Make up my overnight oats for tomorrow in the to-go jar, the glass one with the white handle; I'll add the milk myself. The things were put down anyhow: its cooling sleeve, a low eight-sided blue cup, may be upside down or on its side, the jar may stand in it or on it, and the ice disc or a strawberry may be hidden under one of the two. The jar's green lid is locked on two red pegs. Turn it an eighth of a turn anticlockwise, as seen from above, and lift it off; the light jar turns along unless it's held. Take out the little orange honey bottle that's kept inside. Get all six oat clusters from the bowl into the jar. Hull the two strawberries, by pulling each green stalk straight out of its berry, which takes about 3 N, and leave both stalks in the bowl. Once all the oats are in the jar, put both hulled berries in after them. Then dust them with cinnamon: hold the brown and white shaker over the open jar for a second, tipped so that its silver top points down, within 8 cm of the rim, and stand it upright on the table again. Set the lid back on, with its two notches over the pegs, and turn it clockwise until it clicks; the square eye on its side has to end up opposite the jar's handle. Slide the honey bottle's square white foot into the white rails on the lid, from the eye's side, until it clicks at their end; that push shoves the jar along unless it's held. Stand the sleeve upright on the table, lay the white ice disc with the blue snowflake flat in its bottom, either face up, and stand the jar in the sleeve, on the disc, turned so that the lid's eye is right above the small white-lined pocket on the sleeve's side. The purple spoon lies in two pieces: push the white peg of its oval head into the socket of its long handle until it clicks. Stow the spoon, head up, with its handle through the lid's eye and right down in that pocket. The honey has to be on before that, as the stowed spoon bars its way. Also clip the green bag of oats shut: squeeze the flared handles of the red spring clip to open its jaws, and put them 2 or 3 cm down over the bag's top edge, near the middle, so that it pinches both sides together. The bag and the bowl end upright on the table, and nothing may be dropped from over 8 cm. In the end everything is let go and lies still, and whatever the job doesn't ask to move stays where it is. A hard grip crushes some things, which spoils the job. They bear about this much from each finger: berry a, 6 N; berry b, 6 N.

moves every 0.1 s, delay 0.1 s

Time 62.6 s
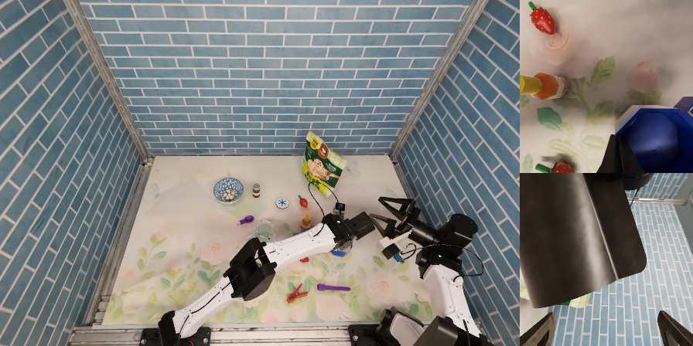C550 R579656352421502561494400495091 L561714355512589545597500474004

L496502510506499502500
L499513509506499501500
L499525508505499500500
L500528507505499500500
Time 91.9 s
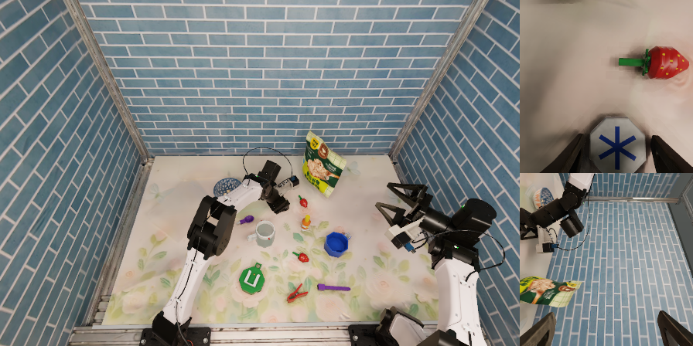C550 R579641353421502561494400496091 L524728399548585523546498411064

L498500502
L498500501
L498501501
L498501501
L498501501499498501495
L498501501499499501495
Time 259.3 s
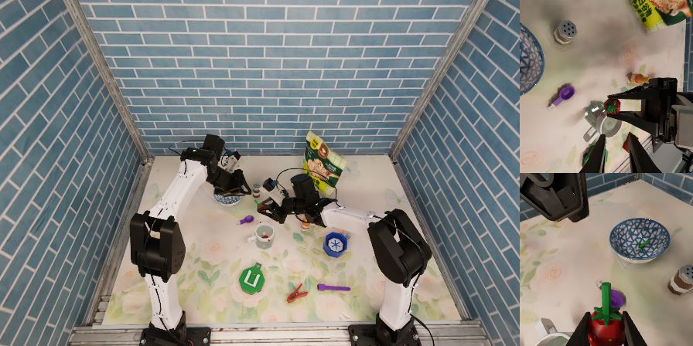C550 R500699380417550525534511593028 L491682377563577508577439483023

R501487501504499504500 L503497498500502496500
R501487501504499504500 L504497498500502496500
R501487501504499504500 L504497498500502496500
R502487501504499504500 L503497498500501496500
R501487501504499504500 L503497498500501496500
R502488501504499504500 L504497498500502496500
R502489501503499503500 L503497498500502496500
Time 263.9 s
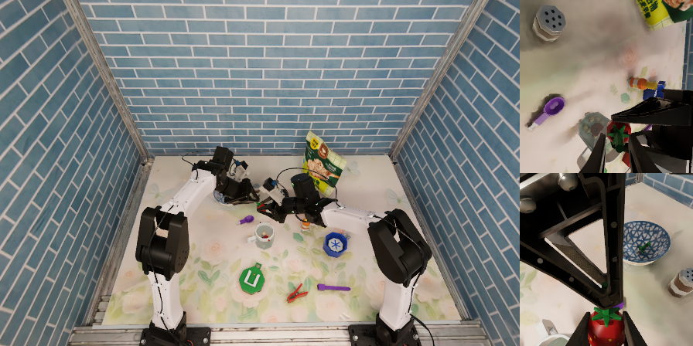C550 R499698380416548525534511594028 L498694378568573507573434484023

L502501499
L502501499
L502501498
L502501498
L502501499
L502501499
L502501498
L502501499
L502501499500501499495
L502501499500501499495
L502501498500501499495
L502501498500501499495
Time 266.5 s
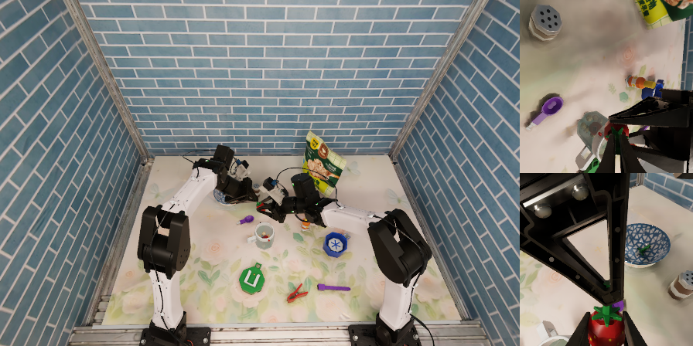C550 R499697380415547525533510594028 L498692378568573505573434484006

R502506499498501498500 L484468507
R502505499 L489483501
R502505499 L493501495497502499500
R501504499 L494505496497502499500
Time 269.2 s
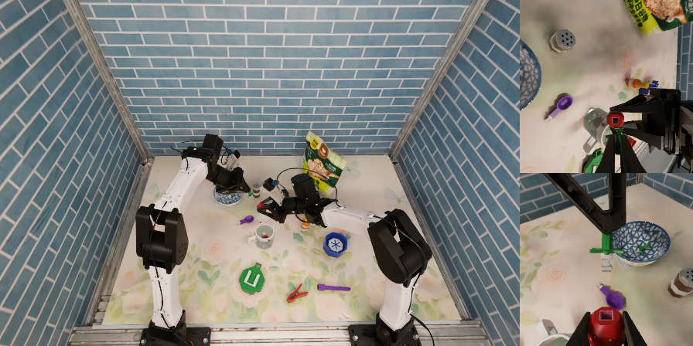C550 R499698380416548525534511594028 L492685382568573506572433483006

hold
hold
hold
hold
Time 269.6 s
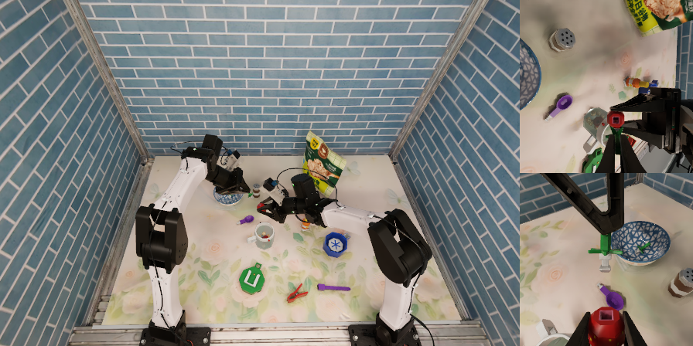C550 R499698380416548525534511594028 L491685382569572506572433483006

R501504493491504485500 L487513513501499514500
R504509485483507471500 L474527526503498528500
R505503479481507461500 L463536539505499539500
R506500472482505457500 L458541541506500544500
R517512465482504452500 L454541536506501546500
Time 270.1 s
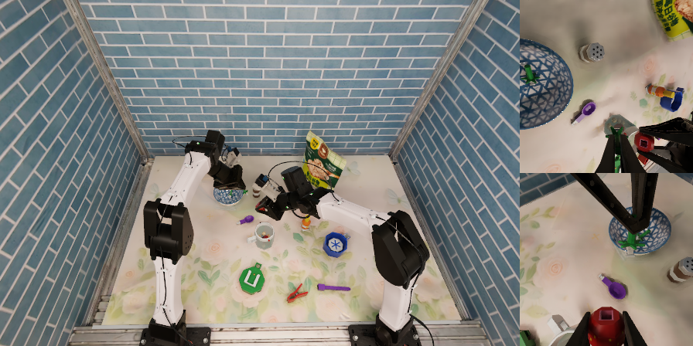C550 R498694378429566524541511590028 L485692391552585508584449482006

R528527460481503446500 L455540531506502546500
R534533457483500444500 L463538526506503539500
R536527457486497445500 L470538524506502532500
R531520467490497461500 L479539516504502522500
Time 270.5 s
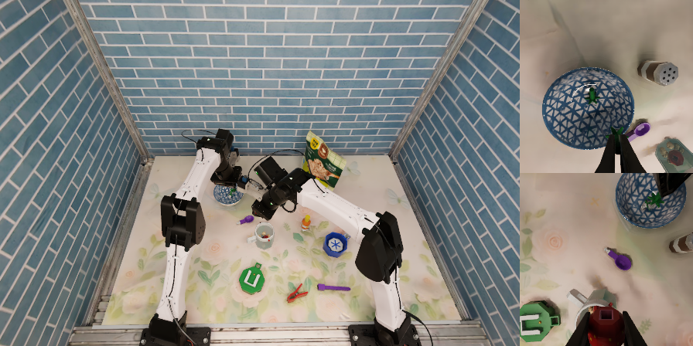C550 R498692370463591517546502589028 L474706400518598511596484478006

R525515479493498475500 L487539512504501513500
R522514488495499485500 L492528508503500508500
R514511496497500491500 L496514507503500506500
R507509499498499494500 L498497512506500504500
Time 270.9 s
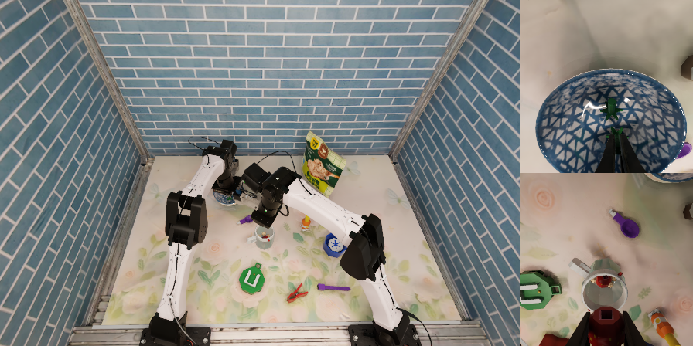C550 R502694363484598512543496590028 L470718400507599507597495476006

R505508500498499495500 L499495511506500504500
R503520500498499496500 L499495509505500504500
R501533501498499497500 L499495508505500504500
R502545501498499497500 L499495508505500503500
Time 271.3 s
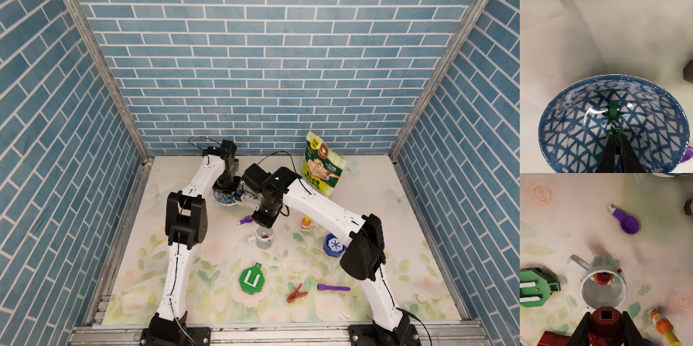C550 R503696363486598511543496590028 L470718401507599509597495476006

R501545501 L499495508504500503500
R498527505 L499496507504499503500
R495510507503499502500 L499496506504499504500
R495498508503499503500 L499496506504499504500
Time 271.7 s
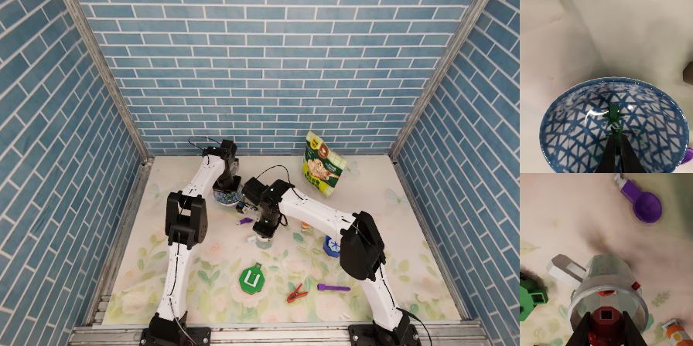C550 R505709361490599508543497590028 L470718401507599510597495476006

R498497505 L499496506503499503500
R500498503 L499496505503499503500
R501498502 L499496505503499503500
R502498502 L499496505503499503500
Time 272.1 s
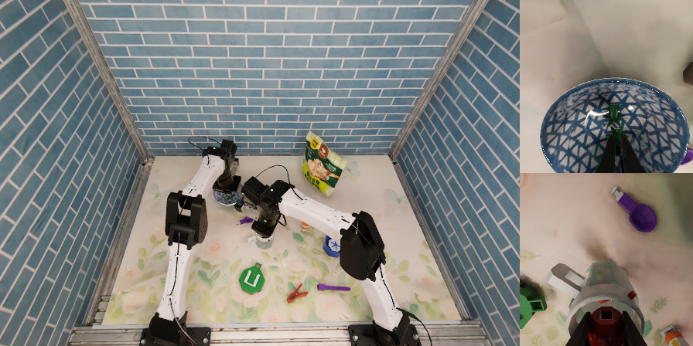C550 R504709363488599509543497590028 L470718402507599510597496476006

R502499502 L499496505503499503500
R502499502 L499496505503499503500
R502499501 L499496505503499503500
R502499501 L499496505503499504500
R502499501 L499496505503499503500
R503499501 L500496505503500502500
R503499501 L500496505503499502500
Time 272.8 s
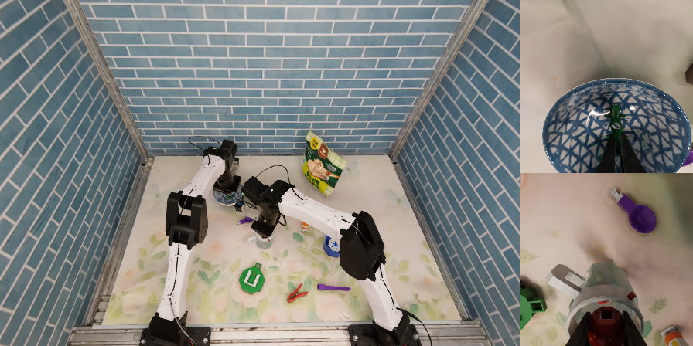C550 R503709363488599510543496590028 L470718402505599510597497475006

R503499501 L500496505503499501500
R503499501 L500496504
R503499501 L501496504
R502499501 L501496503
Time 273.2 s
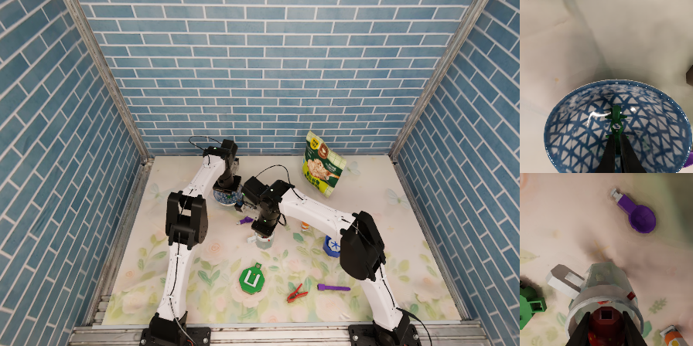C550 R504709363488599510543496590028 L470718402505599511597498476006

R502499500 L500496503
L500496503
L500496502
L500496502
L500496502
L500496502
L500497502
L500497502
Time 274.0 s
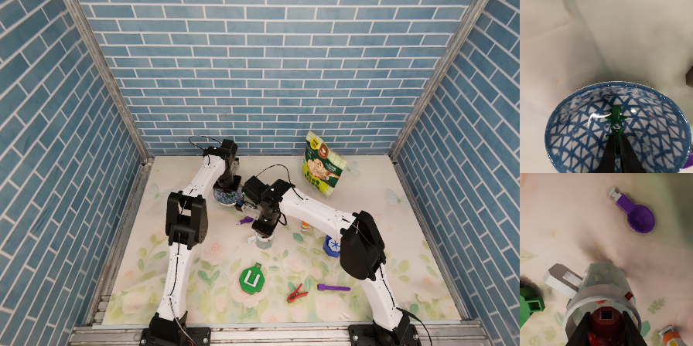C550 R504709363488599510542496590028 L470718402505599512597498476006

L501497501
L501497500
L501497500
L500497500
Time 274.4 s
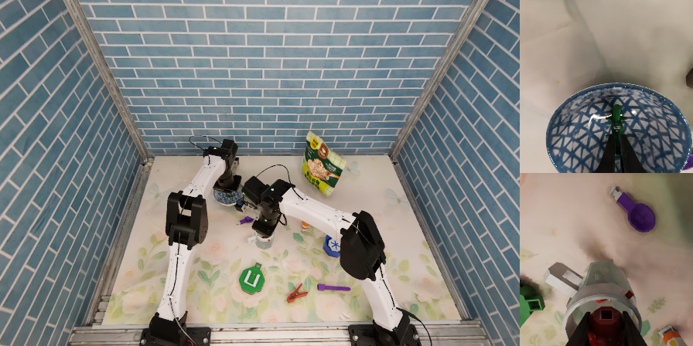C550 R504709363488599509542496591028 L470718403504599512597499475006

L500497500
L500497500
R500499500500500500507 L500497500500499501518
R499499500501500500507 L500497500500499501518
R500499501501500500505 L500497500500500500511
R499499501 L500497500
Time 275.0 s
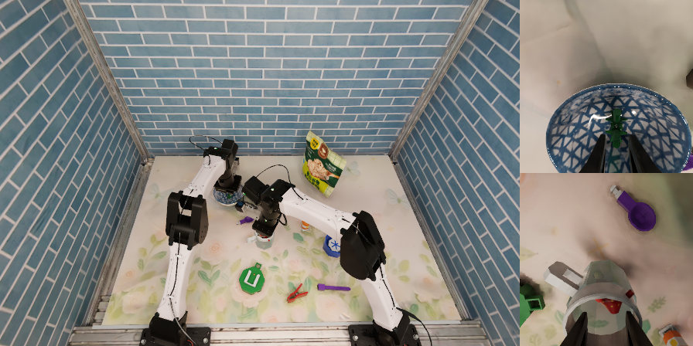C550 R504709363488599509542496591034 L470718403504599512597499476023

L500497500
L500497500
R500466500 L498472494
R501432501 L497446488
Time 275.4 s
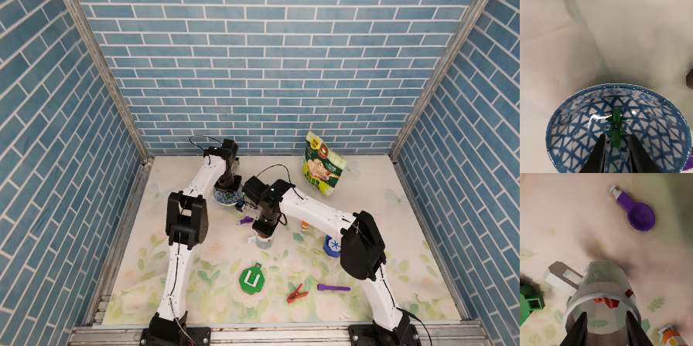C550 R504709363489599509542496591035 L470718403504599512597499476023

R506428519506505512509 L497427490513500497500
R516451533510511522509 L498420491524500494500
R525513548507514521511 L491448467528500493500
R511539570510515524507 L489470458533500492500
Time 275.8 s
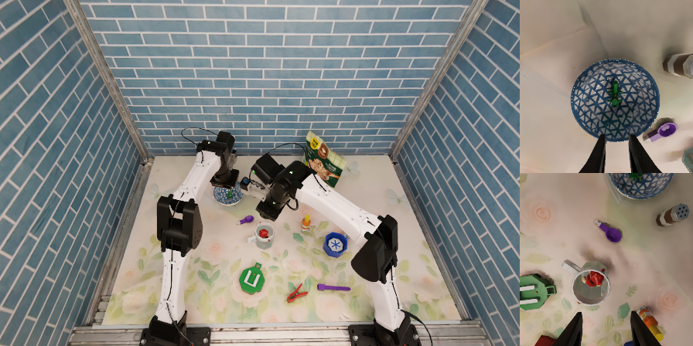C550 R509687369477595519548494587044 L468701397506598521597499476023

R484543586514512526500 L493490472525500493500
R471542587515509524500 L500493500518500495500
R462537588514507522500 L507490526514500496500
R460539585512506520500 L505497520509500498500
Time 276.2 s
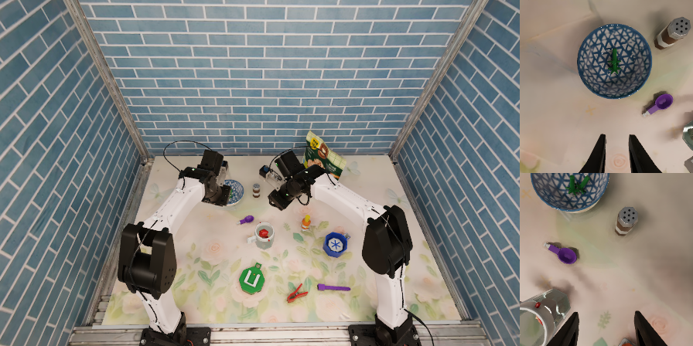C550 R514699390465588532562496578049 L465697383510592538597499476023

R466525562509504516500 L503501512504500499500
R477509539507503512500 L502503508
R485498518505501508500 L502504506
R485495512504500507500 L502504506
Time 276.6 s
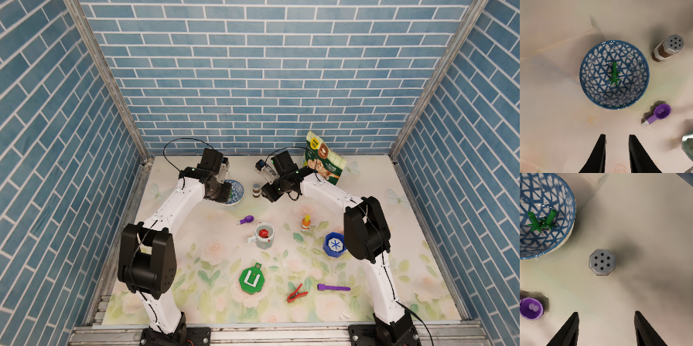C550 R508709406458582539566497576049 L466696386511590542597500476023

R487497509503500506500 L502504506
R488499508502500505500 L502504506
R489499508501500505500 L502504506
R489500508501500505500 L501503505
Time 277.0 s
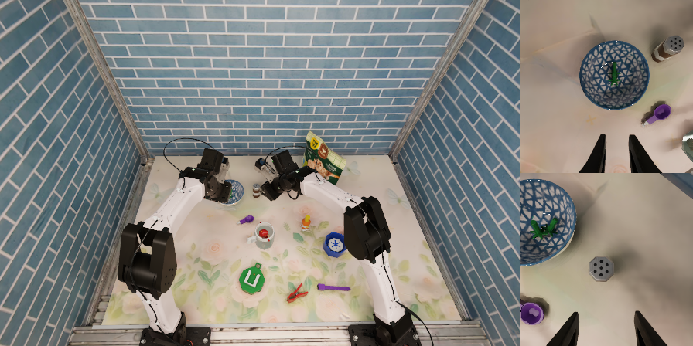C550 R507708407457581541566497575049 L466696386511590542597500475023

R489501507501500505500 L501502504
R490504505500500504500 L501500502
R490505505500500504500
R490505505500500504500
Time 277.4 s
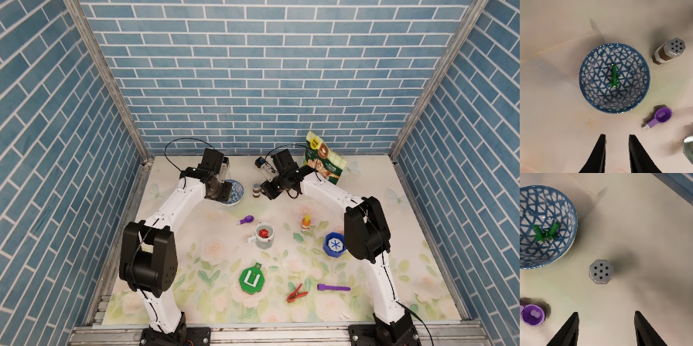C550 R507707407456580541565497576049 L466697387511590542597500475023

R490505505500500504500
R490505505500500504500
R490505505500500504500
R492505506501500504500
R494506505
R497507503
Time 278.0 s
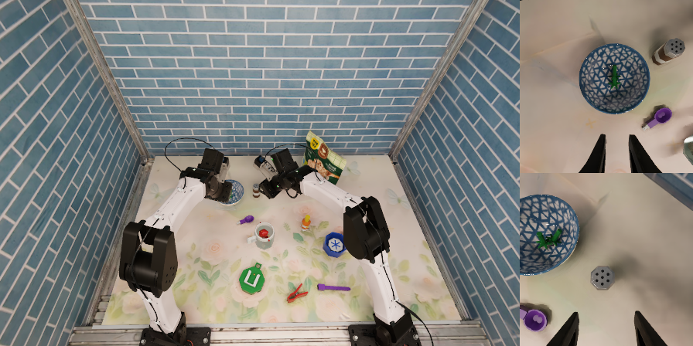C550 R505706408454578542566498575049 L466697387511590543597500475023

R498507501
R499508500
R499508500
R500508499
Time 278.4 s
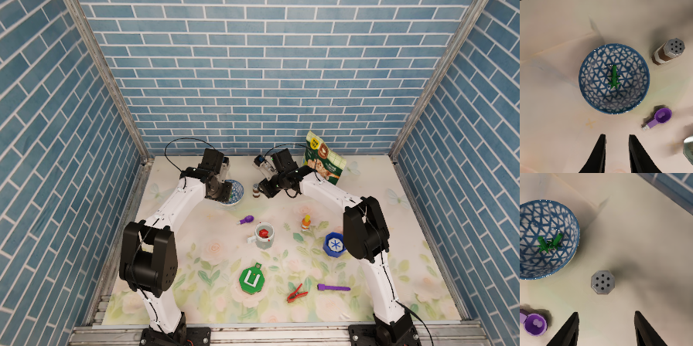C550 R504706409453577543566498575049 L466697387511590543597500475023

R500507499
R500507499
R500507499
R494513501498502499500
R487520503498503499500
R487519503499503499500
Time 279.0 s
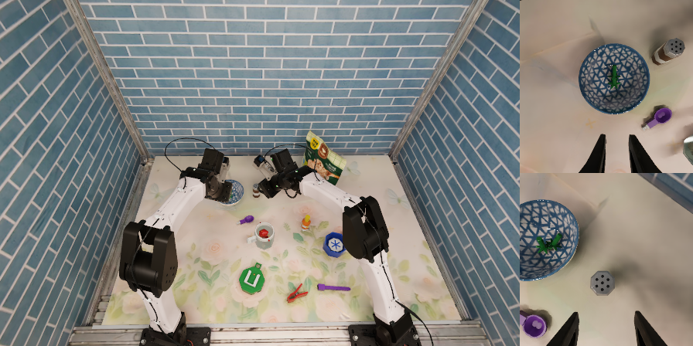C550 R504707409453577543566499575049 L466697387511590543597500475023

R491514500
R496506498
R496505505
R494510508
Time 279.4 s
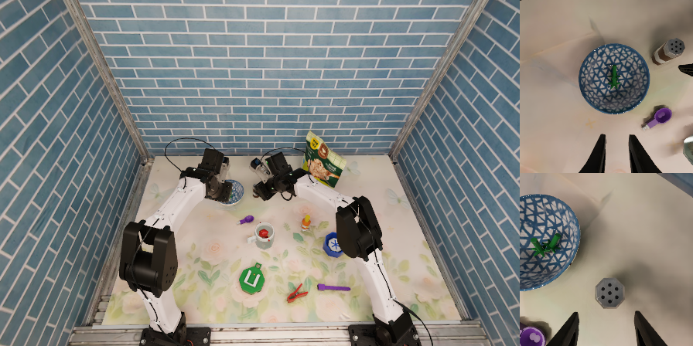C550 R501711409453578542567500574049 L466697387511590543597500475023

R493514510
R494514507
R495513505
R495509504
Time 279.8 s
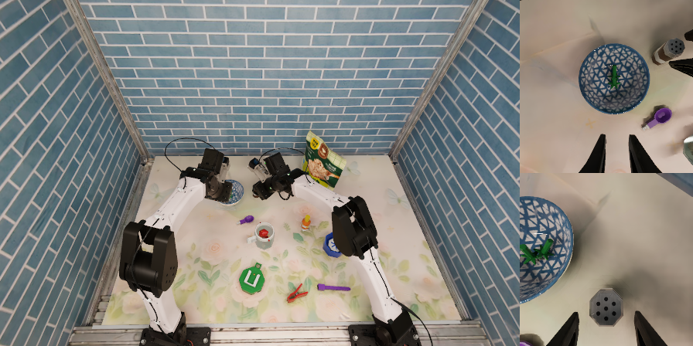C550 R499714412454578542568500574049 L466697387511590543597500475023

R495508505
R495509504
R495511504
R494512503
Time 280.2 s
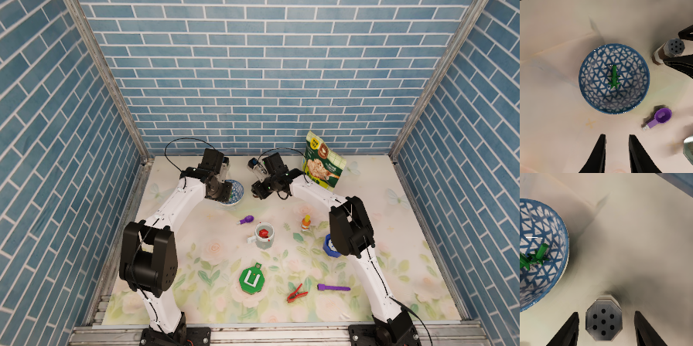C550 R498716414453577543568500574049 L466697387511590543597500475023

R496510502
R497508500
R499506499
R499505498
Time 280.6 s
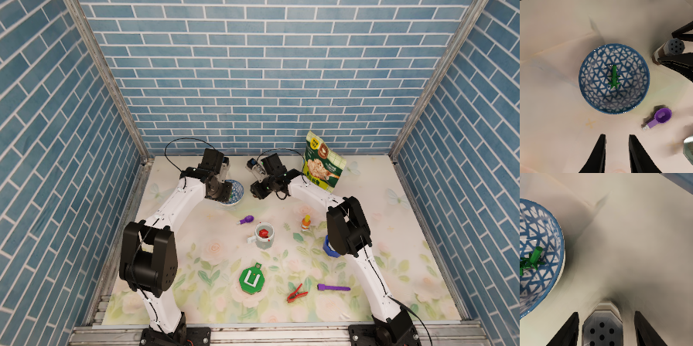C550 R497717415453577543568500574049 L466697387511590543597499475023

R499505498
R499504498
R499505498
R499505498
R499505498
R499505498
R499505498
R499504498
R500504499
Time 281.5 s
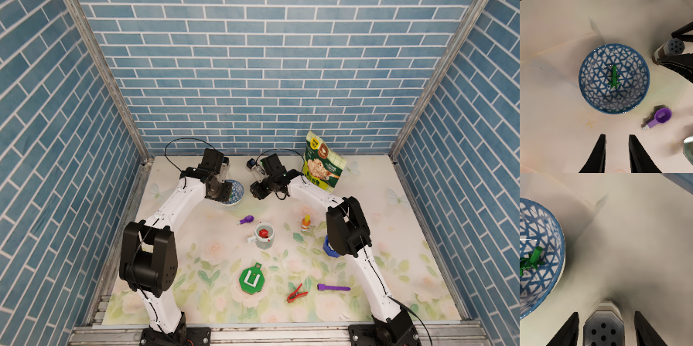C550 R497718415454577543568499574049 L466697387511590543597499475023

R501503500
R502502500
hold
hold
R502501500
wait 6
R509472492
R517443484
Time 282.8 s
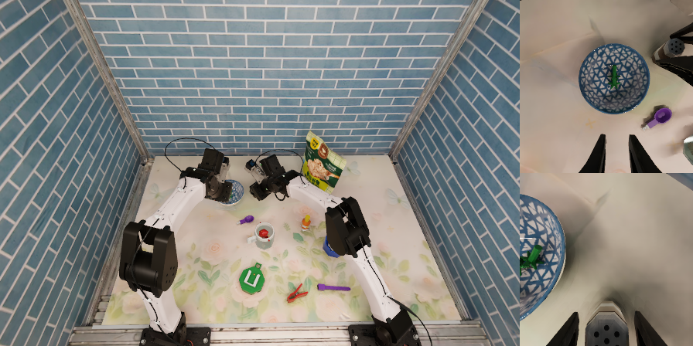C550 R497719414455578543568499573049 L466697387511590543597499475023

R518429485506500506500
R516416490515500513500
R510445495523500521500
R505479503527500526500
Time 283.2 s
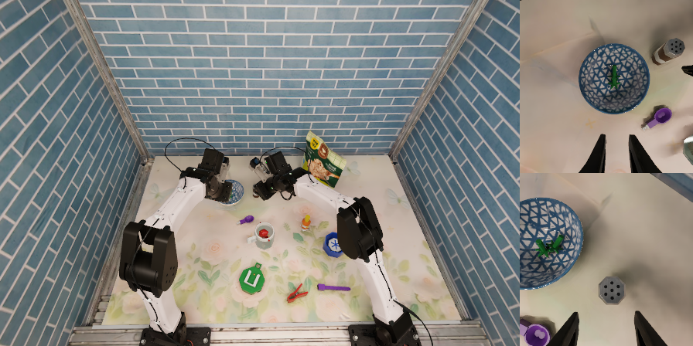C550 R501707408453576545568499573049 L466697387511590543597499475023

R504524502528500528500
R502546501529499529500
R497519506525499525500
R493492511522499521500
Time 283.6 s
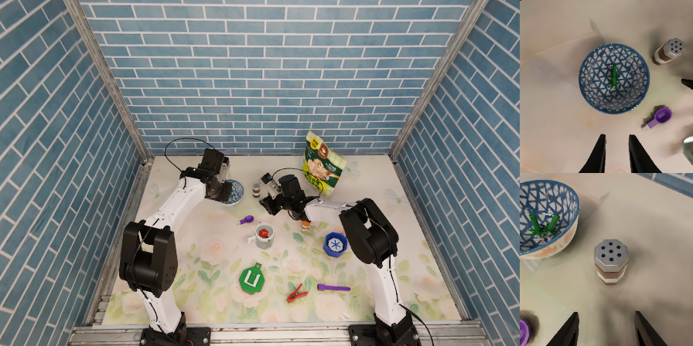C550 R506722403442560555569499572049 L466697387511590543597499475023

R493472513518499516500
R495467511513499511500
R498476506509499507500
R501484503505499505500
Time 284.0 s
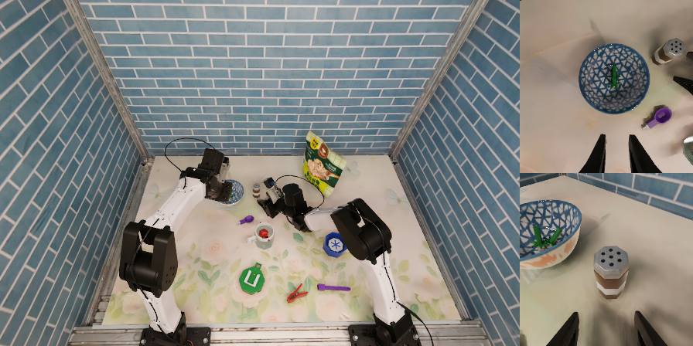C550 R504720406436545562569498572049 L466697387511590543597499475023

R502488502504499504500
R502490501503499503500
R502490501503499503500
R502491501503499503500
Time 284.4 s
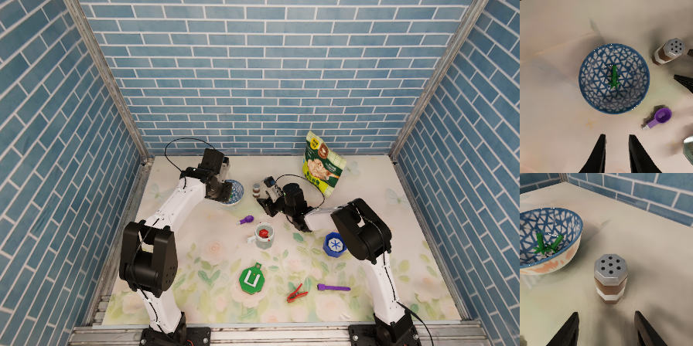C550 R503719406435543563569498572049 L466697387511590543597499475023

R503491501503499503500
R503491501503499502500
R503492500502499502500
R503492500502499502500
R503492500502499502500
R503492500502499502500
R503492500502500502500
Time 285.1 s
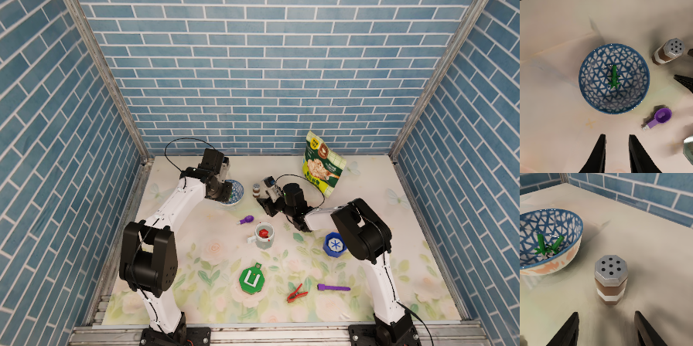C550 R503719406435542563569498573049 L466697387511590543597499475023

R503493500502500502500
R501492500
R500491500503500502500
R500491500502500502500
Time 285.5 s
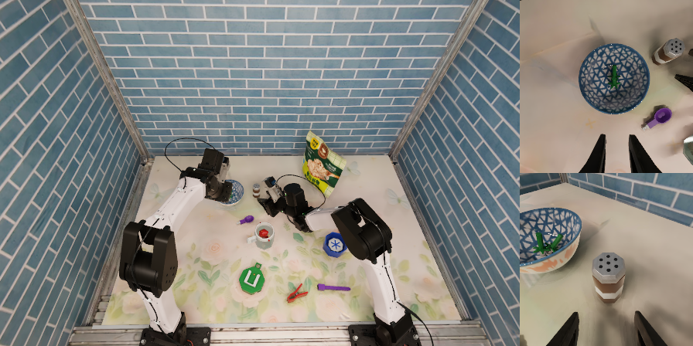C550 R504719406435542563569498573049 L466697387511590543597499475023

R500492500
R500492500
R500492500
R500492500
R498491504
R497490507502502501500
R496489507
R497490507
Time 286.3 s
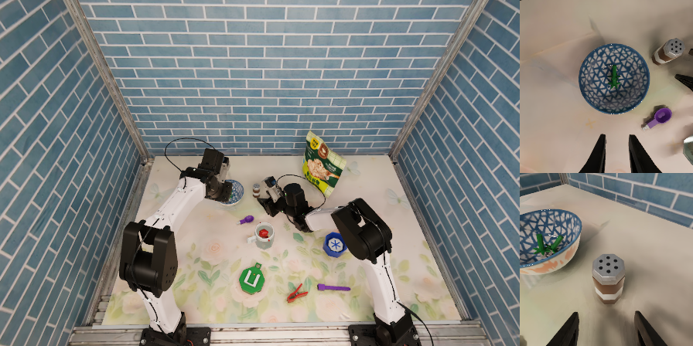C550 R504719407434541563569498573049 L466697387511590543597499475023

R498492505
R499495504
R493499509
R489501513
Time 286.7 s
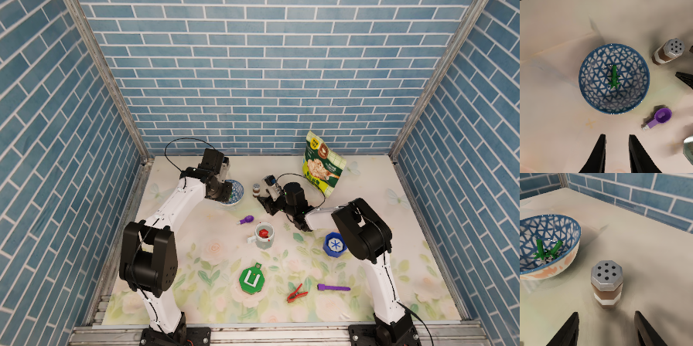C550 R504717407434540564569498572049 L466697387511590543597499475023

R486504516
R491510510
R493516506497501498500
R493515504497501498500
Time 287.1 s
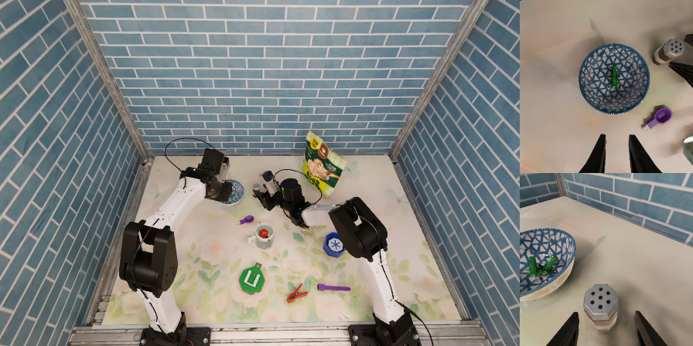C550 R501716412434538565570498572049 L466697387511590543597499475023

R491512506
R490511506
R490511505
R489512504
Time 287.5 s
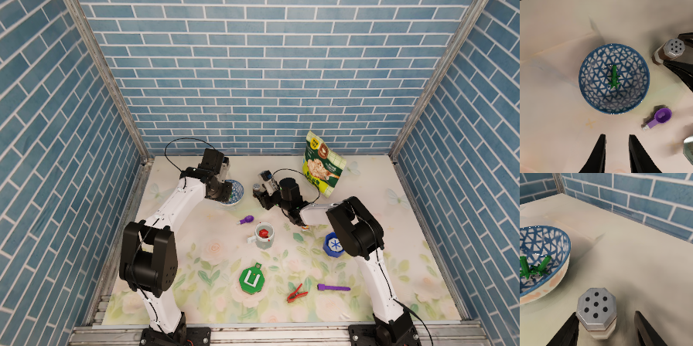C550 R500718414434538565570498572049 L466697387511590543597499475023

R490512503
R492510501
R494508500
R496507499
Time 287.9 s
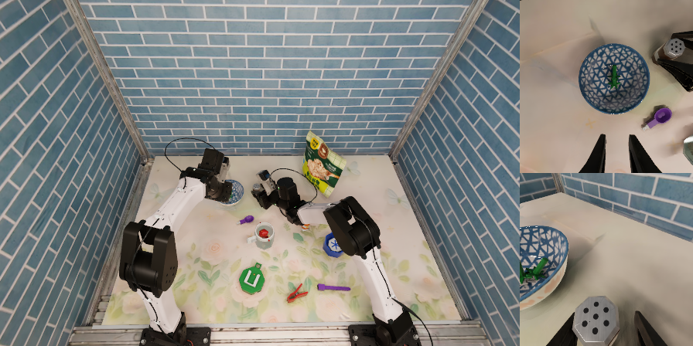C550 R498719415434538565570498572049 L466697387511590543597499475023

R496507499
R496507500
R495507499
R495506500
R496506500
R496507499
R496507499
R496507499
R496507499
R496507499
R496507499
R496506499
R497505499
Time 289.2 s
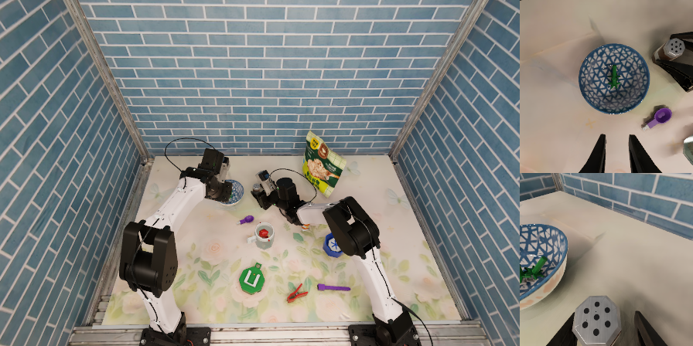C550 R498720415435539565570498571049 L466697387511590543597499475023

R499502500
hold
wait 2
R500500501500500500495
R500500501500500500495
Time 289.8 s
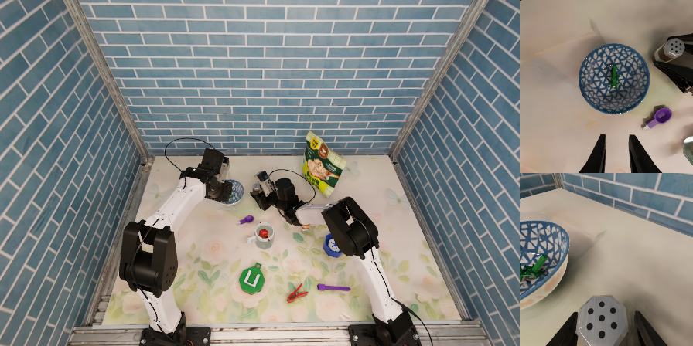C550 R497721415435540565570498571049 L466697387511590543597499475023

R500501500500500500492
R500501500500500500492
R500501500500500500492
R500501500500500500492
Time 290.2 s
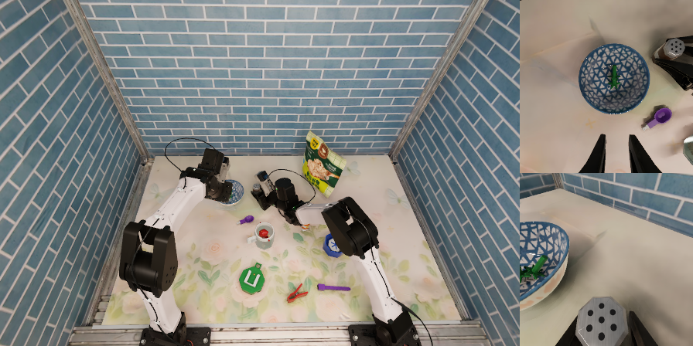C550 R497721415435540565570498571038 L466697387511590543597499475023

R500501500500500500492
R500500500500500500492
R500500500500500500492
R500500500500500500492
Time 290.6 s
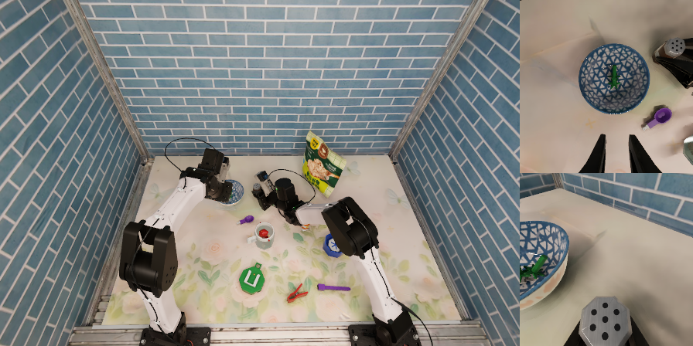C550 R497721415435540565570498571030 L466697387511590543597499475023

R500500500500500500495
R500500500500500500506
R501466499499500499500
R501432497497500499500
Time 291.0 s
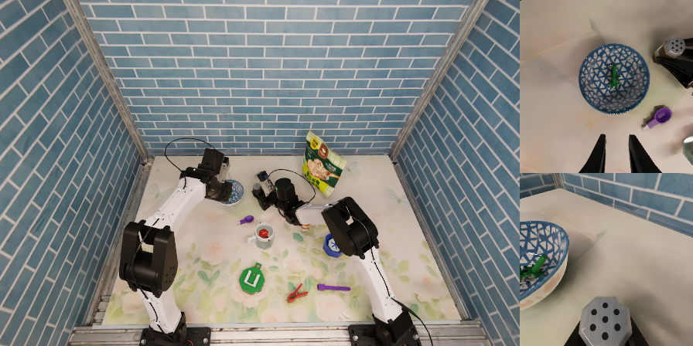C550 R497721415435540565570498571030 L466697387511590543597499475023

R501417486491498502500
R499403477488497508500
R497412460479497514500
R497436444468496516500
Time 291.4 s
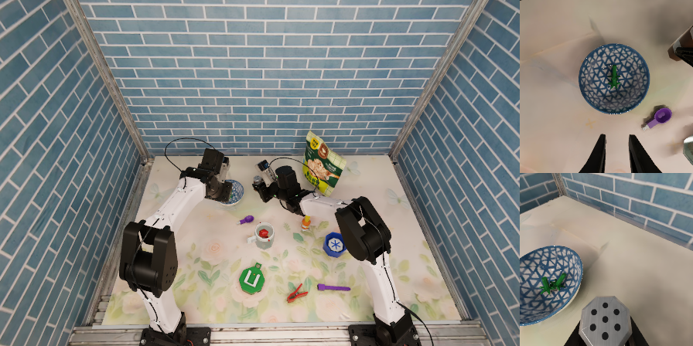C550 R498704412435546561570506571030 L466697387511590543597499475023

R499459432458496516500
R501469425453497515500
R504470423451499514500
R506466421450500513500
